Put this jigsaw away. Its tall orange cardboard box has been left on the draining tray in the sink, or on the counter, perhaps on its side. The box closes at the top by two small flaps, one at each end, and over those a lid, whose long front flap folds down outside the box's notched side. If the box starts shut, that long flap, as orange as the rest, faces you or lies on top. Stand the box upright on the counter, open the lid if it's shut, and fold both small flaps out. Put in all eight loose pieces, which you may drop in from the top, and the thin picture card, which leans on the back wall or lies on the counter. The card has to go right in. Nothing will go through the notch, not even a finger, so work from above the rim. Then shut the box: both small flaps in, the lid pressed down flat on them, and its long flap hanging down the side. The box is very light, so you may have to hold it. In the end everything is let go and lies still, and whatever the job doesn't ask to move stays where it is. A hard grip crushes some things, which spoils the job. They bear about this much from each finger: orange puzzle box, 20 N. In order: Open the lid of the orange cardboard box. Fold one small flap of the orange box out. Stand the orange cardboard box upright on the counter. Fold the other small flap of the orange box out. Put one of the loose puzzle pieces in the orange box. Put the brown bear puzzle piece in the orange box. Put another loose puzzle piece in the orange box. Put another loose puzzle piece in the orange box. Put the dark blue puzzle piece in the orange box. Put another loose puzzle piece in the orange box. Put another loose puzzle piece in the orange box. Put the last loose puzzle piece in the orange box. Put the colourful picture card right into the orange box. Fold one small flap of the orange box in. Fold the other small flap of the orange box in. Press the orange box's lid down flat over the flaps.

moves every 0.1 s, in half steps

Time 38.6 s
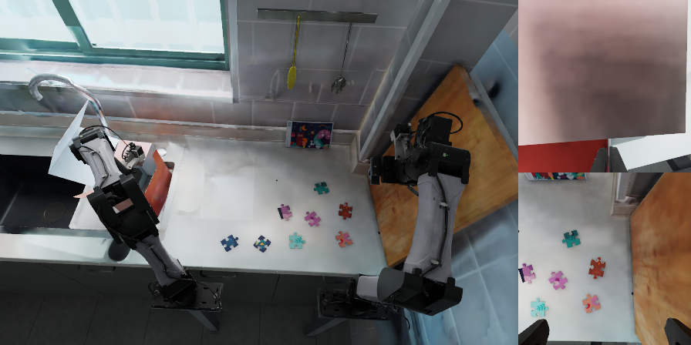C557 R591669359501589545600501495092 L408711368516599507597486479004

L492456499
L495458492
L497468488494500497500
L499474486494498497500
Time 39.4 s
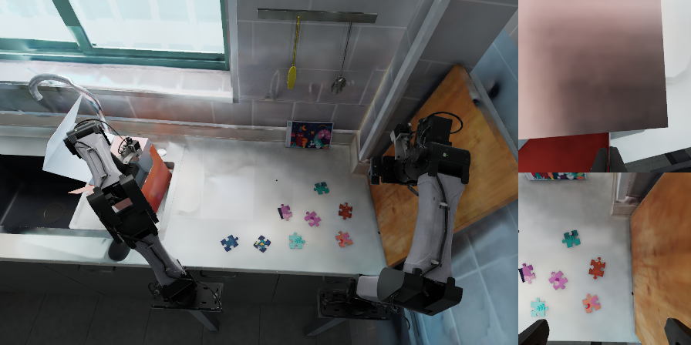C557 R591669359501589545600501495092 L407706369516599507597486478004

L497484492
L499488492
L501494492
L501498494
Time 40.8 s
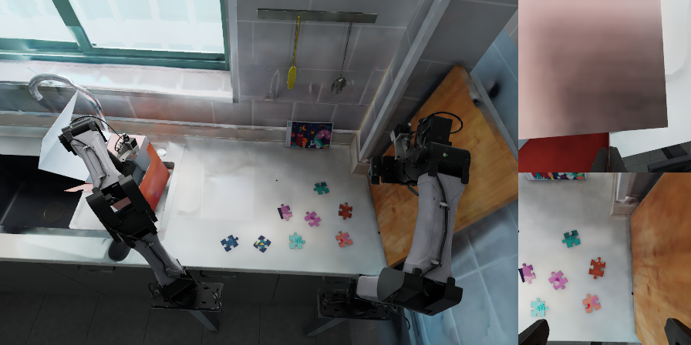C557 R591669359501589545600501495092 L407702369516599507597486479004

L504454498515500509500
L506448497519500510500
L510448499519502510500
L516454500519502508500
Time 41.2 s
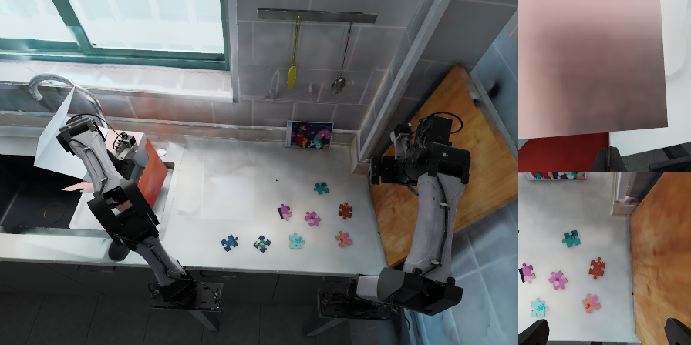C557 R591669359501589545600501495092 L407698368513599511597490479004

L524466504517506506500
L535474507515510505500
L547480507514516503500
L555484511512524503500
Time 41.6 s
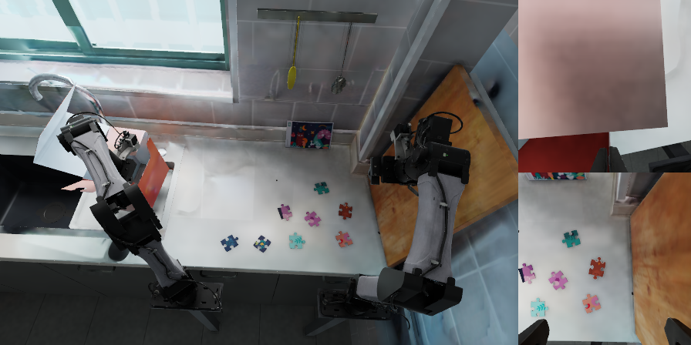C557 R591669359501589545600501495092 L409696367511598513597492476004

L566486514514530503500
L568486515514536503500
L574486515514540503500
L574484517514544503500
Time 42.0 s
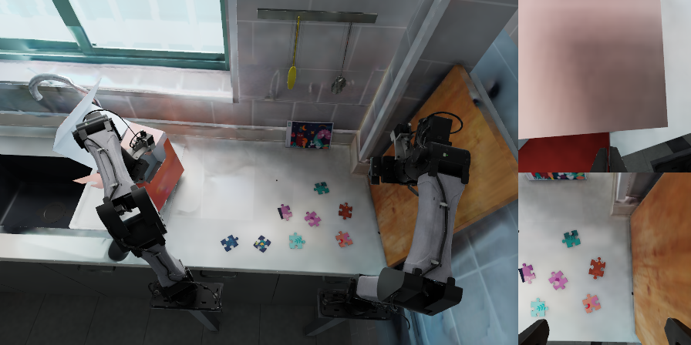C557 R591669359501589545600501495092 L418695368513598512591493459004

L580486514514548503500
L584488512512552503500
L587490509512554503500
L587490507512556503500
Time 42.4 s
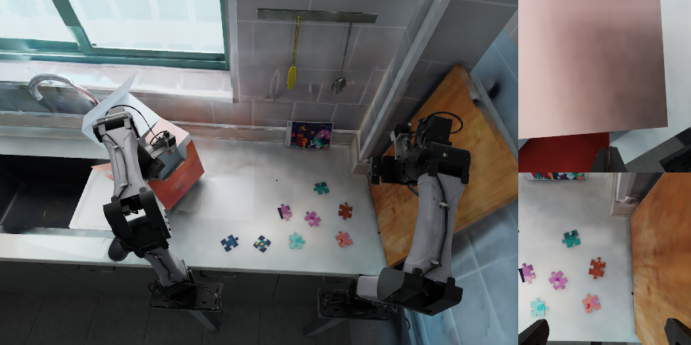C557 R591669359501589545600501495092 L430695371514598510578495437004

L587492506511556505500
L585494504511556505500
L583496502511556505500
L578498500511556507500
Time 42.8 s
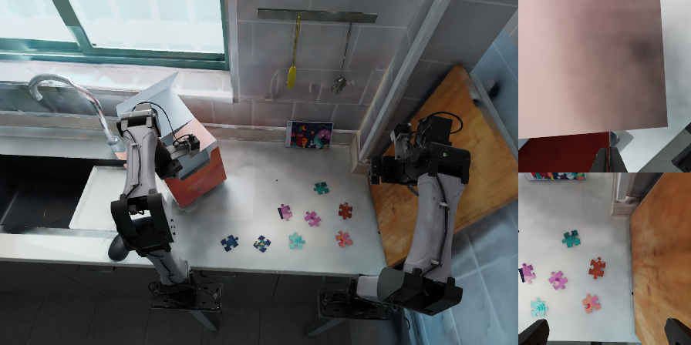C557 R591669359501589545600501495092 L443695372516599507557496418004

L574498501511556507500
L573498503511554509500
L569498503511552509500
L565500504509550509500
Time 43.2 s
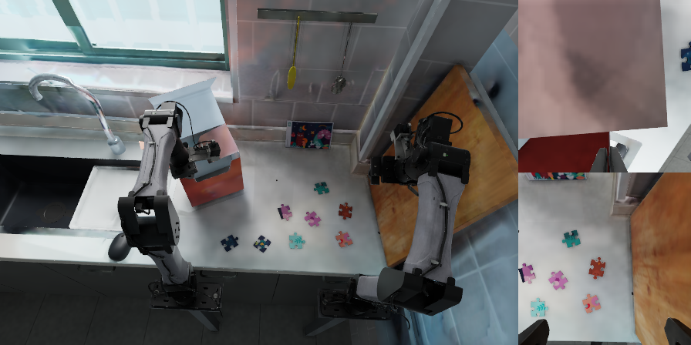C557 R591669359501589545600501495092 L455696372514599504532499405004

L559500506509546507500
L555502509507542507500
L549506511507536505500
L546508514505532506500
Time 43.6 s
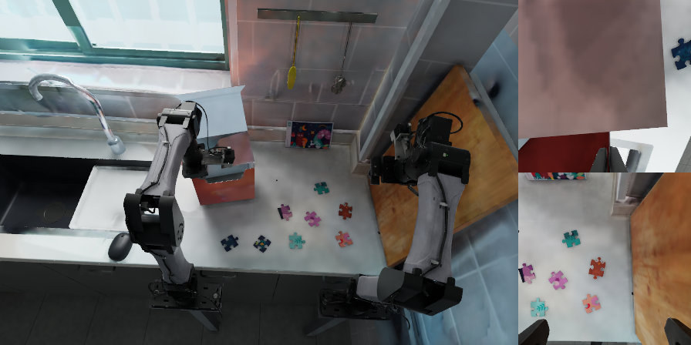C557 R591669359501589545600501495092 L463696372512599501512500401004

L539508512502526504500
L533506513502522504500
L527506509502516502500
L521508506500510502500
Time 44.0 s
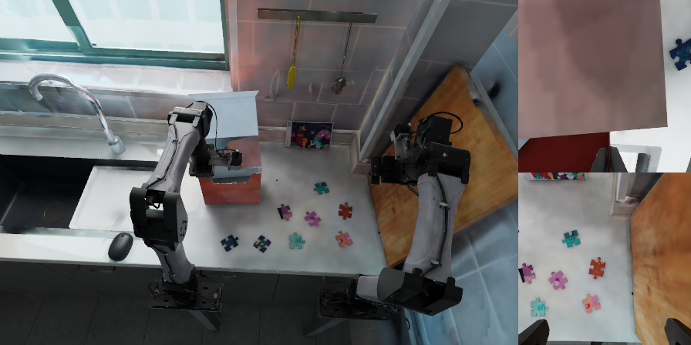C557 R591669359501589545600501495092 L467698373511599499502499400004

L514508503500506502500
L510508503500506500500
L510508503498504500500
L510510503
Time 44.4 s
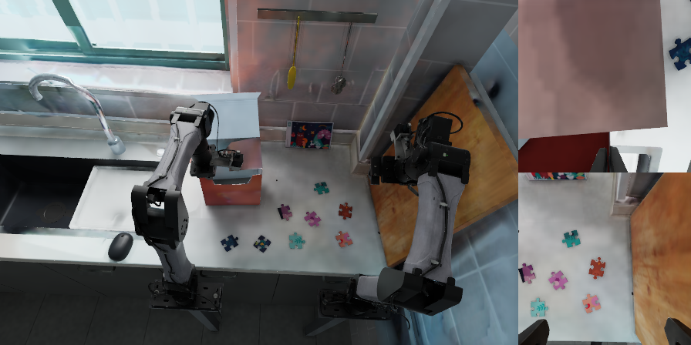C557 R591669359501589545600501495092 L468699373511599498501498400004

L510510501
L510504501
L510504499
L510504499
L510502499
L510504499
L508502501
L508502499
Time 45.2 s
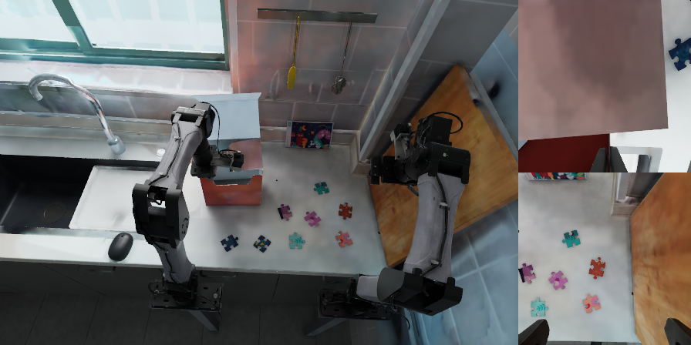C557 R591669359501589545600501495092 L468699373510599497500497400004

L506504499
L502502502
hold
hold
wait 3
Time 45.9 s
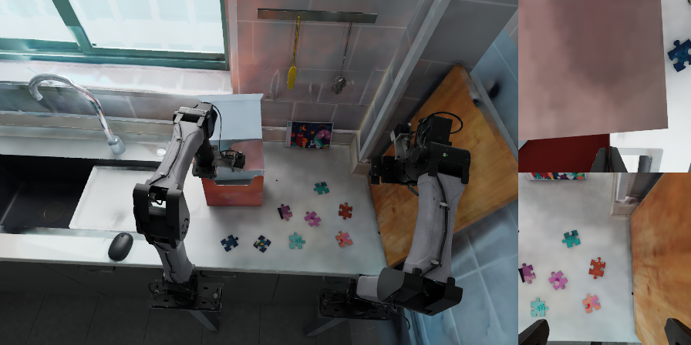C557 R591669359501589545600501495092 L469699373510599497499497400004

R500500500500500500460 L498502502500500500514
R500500500500500500460 L498502500500500500514
R500500500500500500460 L498500498498500500509
R500500500500500500464 L498500496
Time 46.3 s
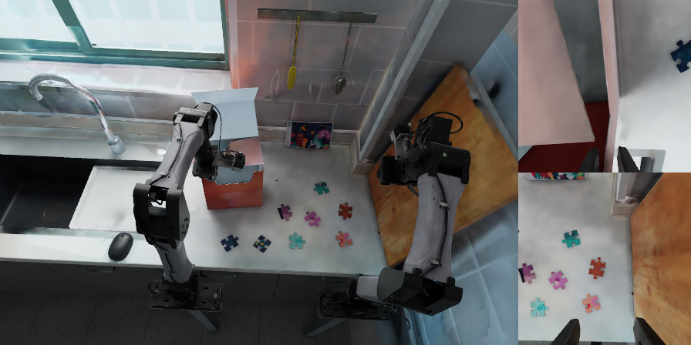C557 R591669359501589545600501495035 L469700374510599498499498400017

R500500500500500500473 L498498496
R500500500500500500491 L498498496
hold
hold
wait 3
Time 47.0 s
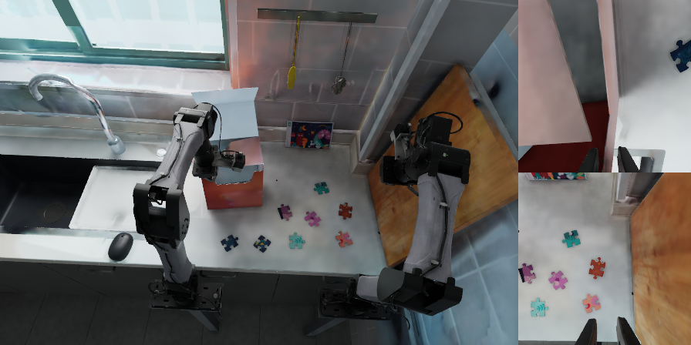C557 R591669359501589545600501495017 L469700374510599498499498400017

L500498502
L501496510
L500496516500494500500
L500498520500488500500
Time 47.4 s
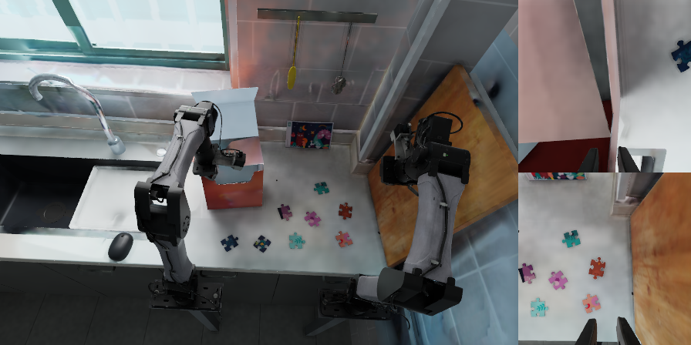C557 R591669359501589545600501495017 L469699375510599497499497400017

L498498518506494497500
L498496522512502497500
L498492520510502497500
L498490522510502497500
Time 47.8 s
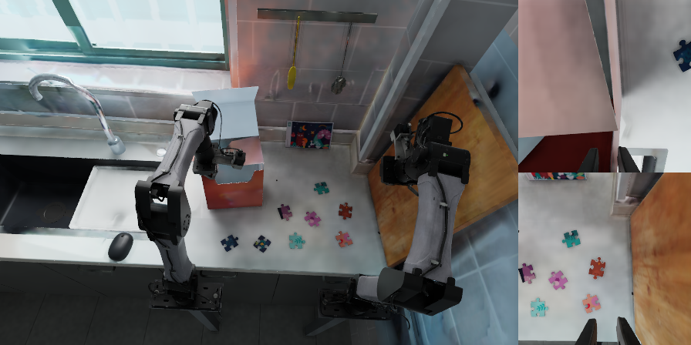C557 R591669359501589545600501495017 L469699375510599497499497400017

R477506510507492491500 L498482522510494497500
R456514520515484485500 L500476522508488497500
R415526538529470471500 L500468518512488497500
R397522554544464461500 L499464514514490495500
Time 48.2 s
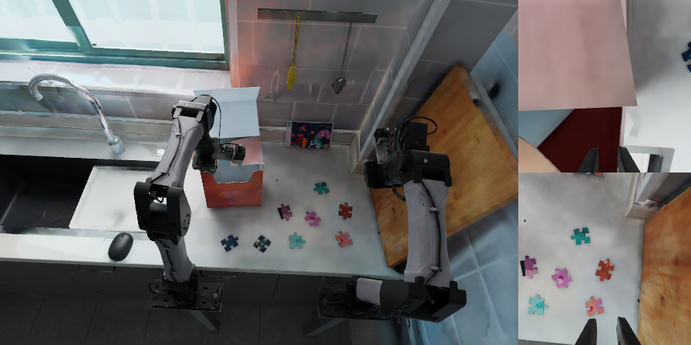C557 R583673360499589546600497507017 L469696378511599502499502400017

R384514570558462456500 L497458508516490494500
R385504582568464457500 L497446508520492494500
R384496584572464459500 L499436508526498499500
R377488578576464460500 L499430506528504503500
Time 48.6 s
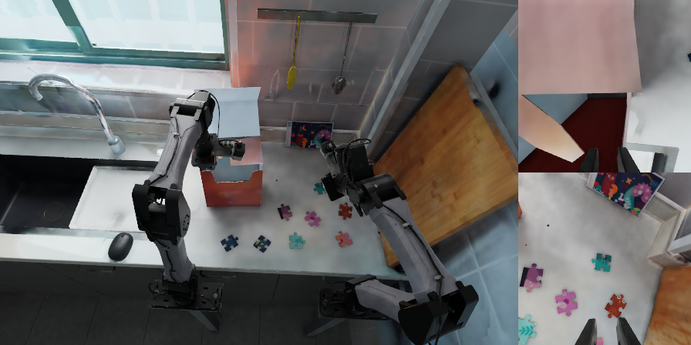C557 R560683365499578563590473534017 L469692380512599507500507400017

R368476567578462460500 L493440491524492502500
R361468556578460460500 L486452477520476500500
R355462542576460460500 L471468455514452497500
R352466531574462459500 L460484440507432493500
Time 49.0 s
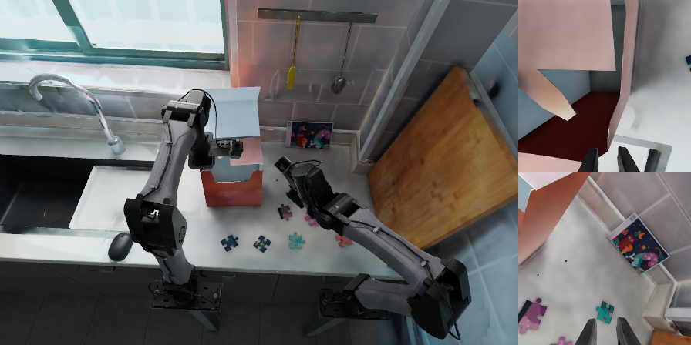C557 R535687370491557581569444547017 L468686376512598515507514401017

R355472516572464455500 L448498441505420491500
R360470504572468453500 L439506450507412489500
R373464500572474451500 L435514456505408489500
R383462497572478451500 L438516462507408489500
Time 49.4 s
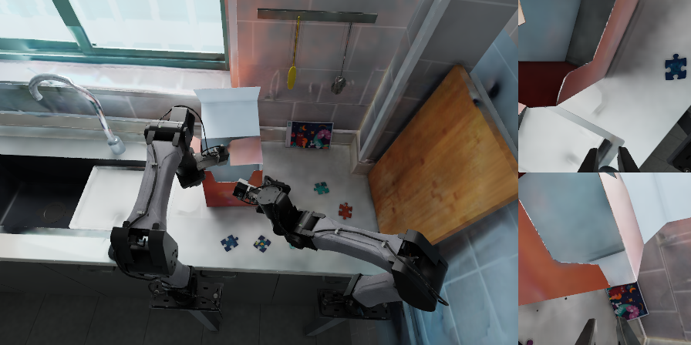C557 R508691368479535592533414540017 L459688362510599514548507413017

R414460504568488453500 L441518468509408491500
R439460510562494458500 L443520469509408491500
R471456515551502469500 L443520473509408491500
R487456515542506478500 L443522475509408491500
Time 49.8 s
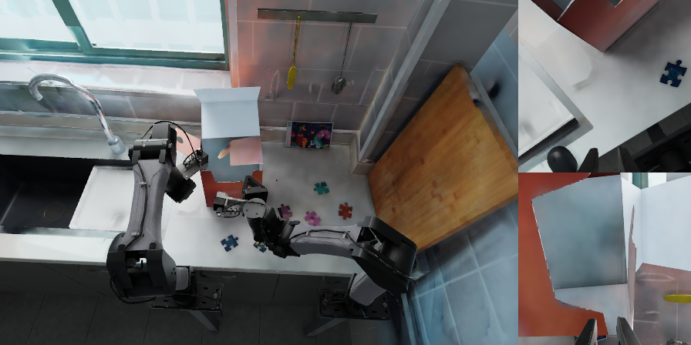C557 R497691369477516596507402519017 L451692353508599514581502441017

R499462510529506489500 L446524477509408491500
R502472504518506496500 L448524479509408493500
R504482500512506501500 L450524483509410493500
R504488498508504501500 L450524485509410493500
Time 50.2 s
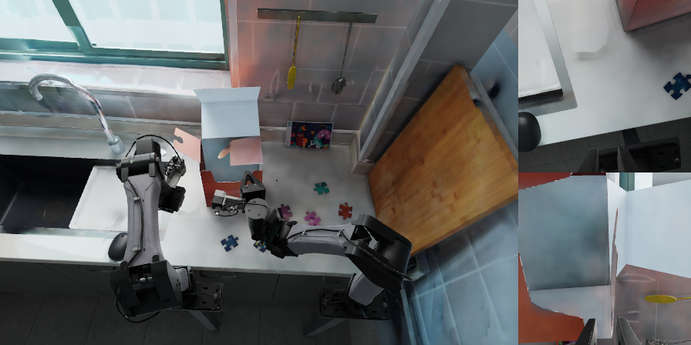C557 R496688371479510597503401511017 L444696347507599514597497476017

R504492498506504501500 L452524487510414495500
R504496498 L455522490510420495500
L464516498512434499500
L468512505512448501500
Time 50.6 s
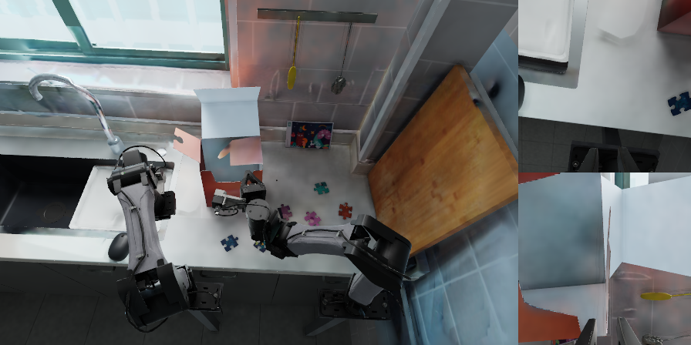C557 R497686371480507598504400508017 L438700341505599513599493515017

L479506512512466503500
L481502516513478505500
L486500517513486505500
L485500515513490507500
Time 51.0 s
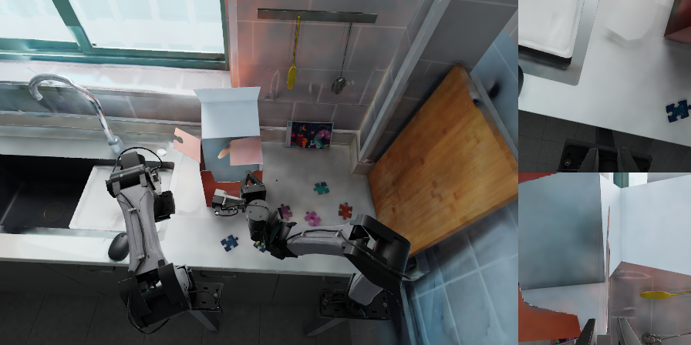C557 R497686370480507598504400507017 L437701341505599514596492525017

L485500515513492507500
L485500515513492507500
L487498513511494505500
L491498513509496505500
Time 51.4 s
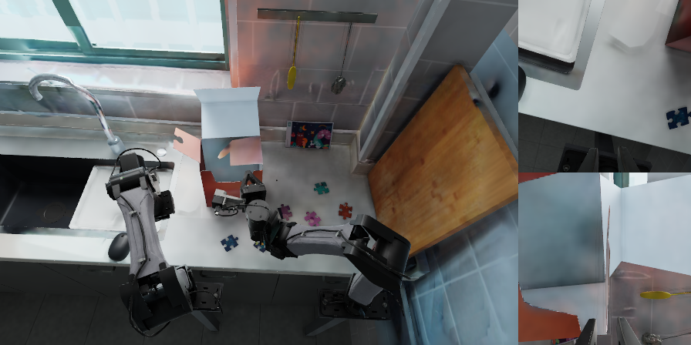C557 R497686370480507598504400508017 L436701342503598518596492528017

L495498509
L496500504
hold
hold
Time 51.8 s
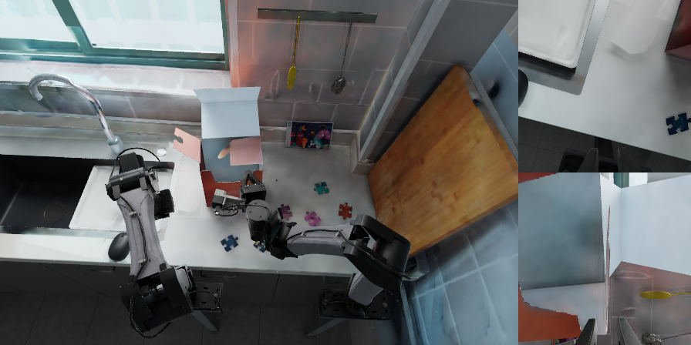C557 R497686370480507598504400508017 L436701343502598520595492529017

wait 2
R495502513
R492500525
R490498537
R486486546500496504500
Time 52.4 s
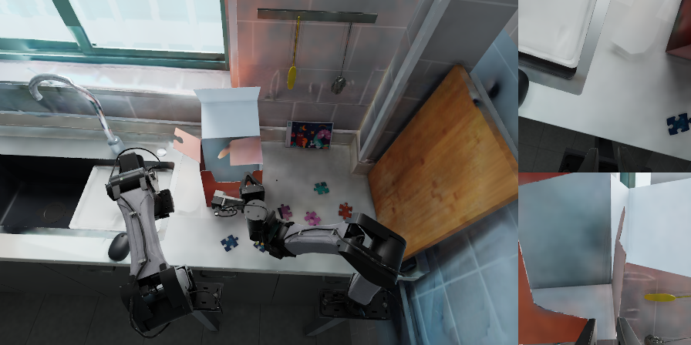C557 R496689372481508598502400509017 L436701343502598520595492529017

R485476554503496506500
R483476554503496506500
R481482552
R481484552
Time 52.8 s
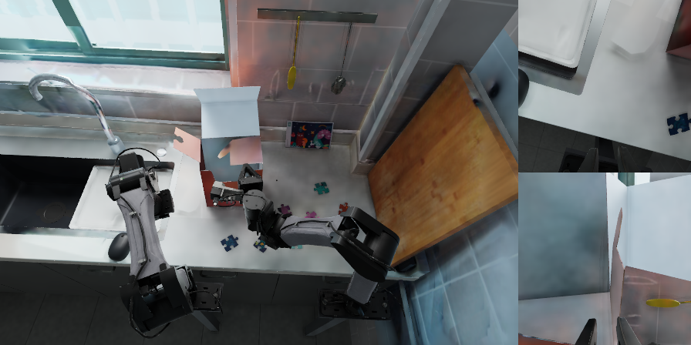C557 R495689379481508598503400509017 L436701343502598520595493529017

R486484540
R491482527
R491484515
R493482513
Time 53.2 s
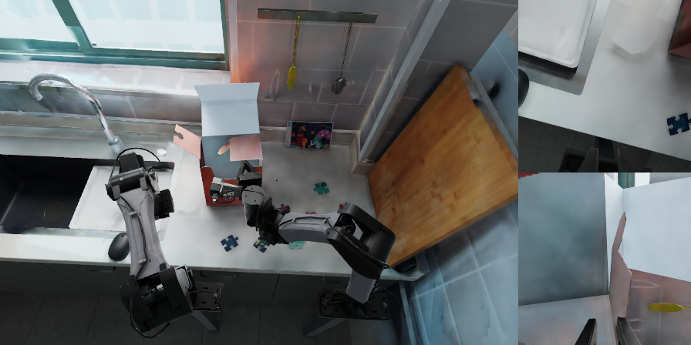C557 R494689381481508598504400509017 L436701343502598520595493529017

R493482515
R495482515
R495484513
R499494508
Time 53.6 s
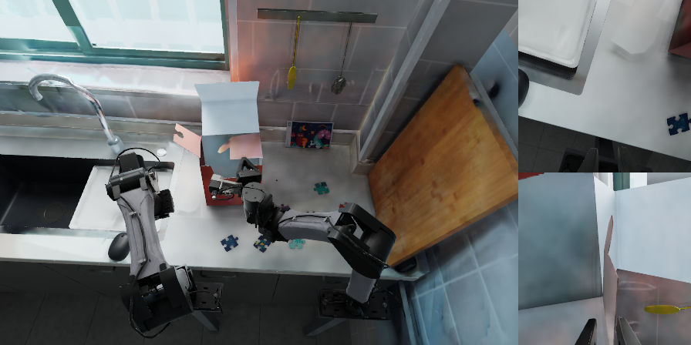C557 R493686383480506598505400508017 L436701343502598520595493529017

hold
R500504500
R500504500500500498495
R500502500500500498495
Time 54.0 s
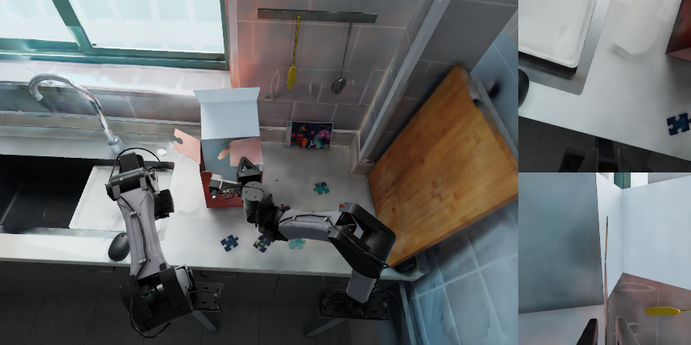C557 R493687383479507598504400508014 L436701343502598520595493529017

R500500500500500500494
R500500500500500500495
R500500500500500500495
hold
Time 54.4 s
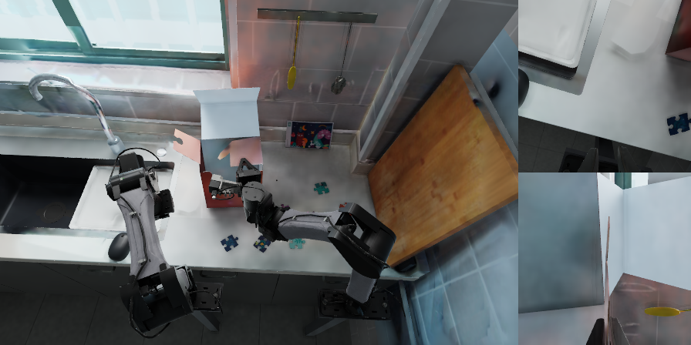C557 R493687383479507598504400508005 L436701343502598520595493529017

hold
hold
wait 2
R504486502498502524500
R506474501497504549500
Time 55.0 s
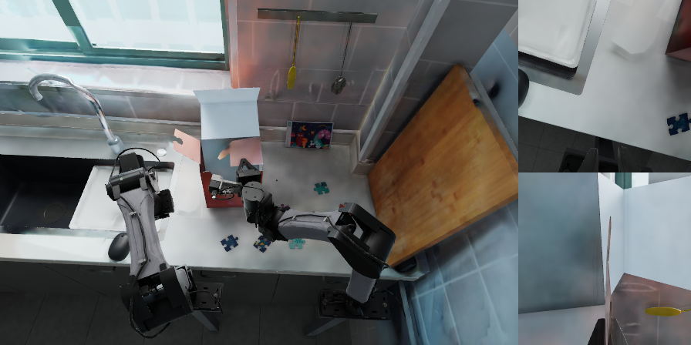C557 R493687383479507598504400508004 L436701343502598520595493529017

R510464503497506569500
R514454503496506583500
R520448504497508591500
R526446501495508595500
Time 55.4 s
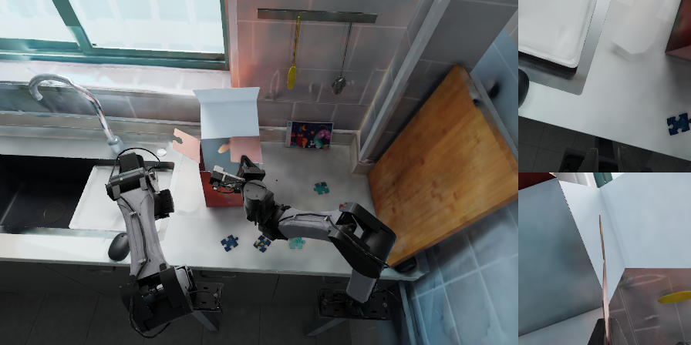C557 R494683384480503598537408511004 L436701343502598520595493529017

R534448501495508597500
R538452500496508599500
R542456500496508599500
R546460497496508599500
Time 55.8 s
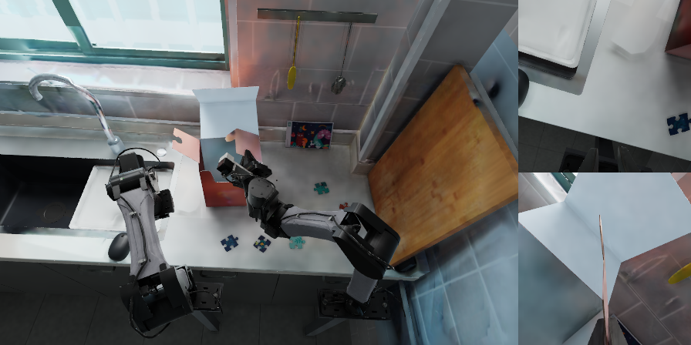C557 R496679385482499598567426512004 L436701343502598520595493529017

R552466495495510597500
R556470495495510597500
R558478494495510597500
R560482494493510597500
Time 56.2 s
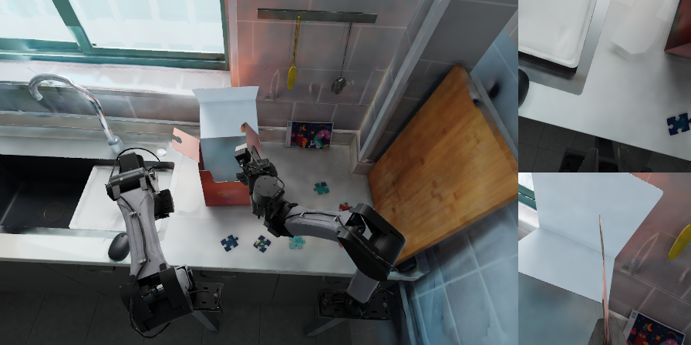C557 R501675386487495599593465511004 L436701343502598520595493529017

R562490492493510595500
R562494492493510595500
R562500492493510593500
R560506492493510593500
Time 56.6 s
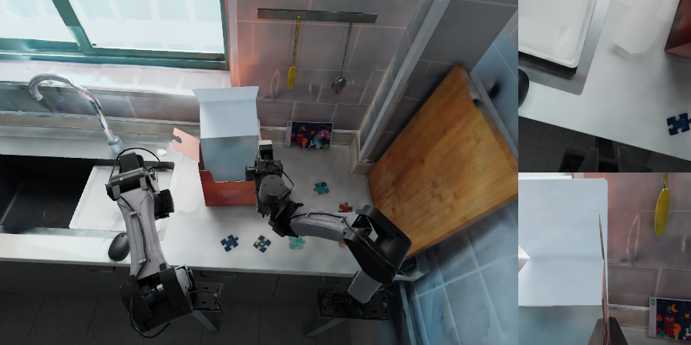C557 R508674387492494600599506508004 L436701343502598520595493529017

R559512490493510593500
R557516490493512591500
R555522491493510591500
R551526489493510589500
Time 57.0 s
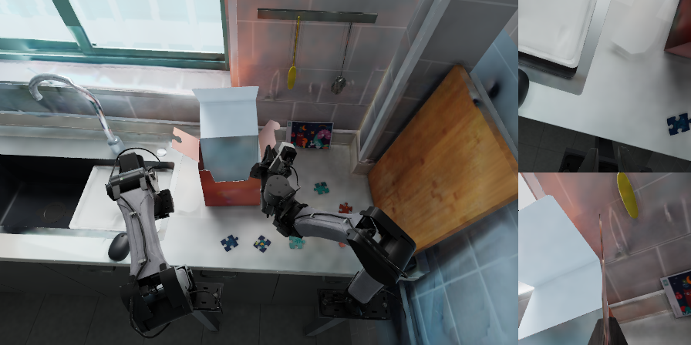C557 R513676387498495600589546504004 L436701343502598520595493529017

R541520488495508567500
R533512489496508543500
R525506488498506522500
R523504488499506512500
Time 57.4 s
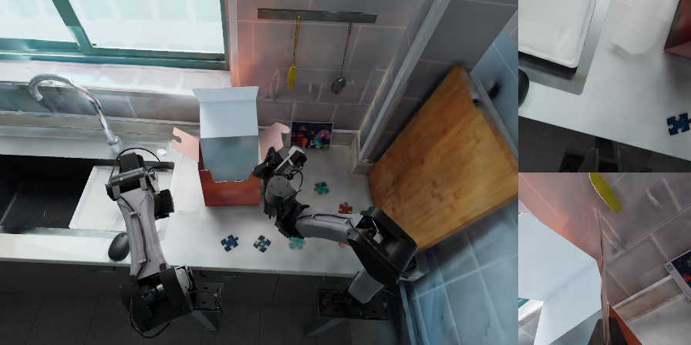C557 R515677387500497600577563502004 L436701343502598520595493529017

R521502488499506508500
R521502488499506506500
R517500490498504504500
R511498493
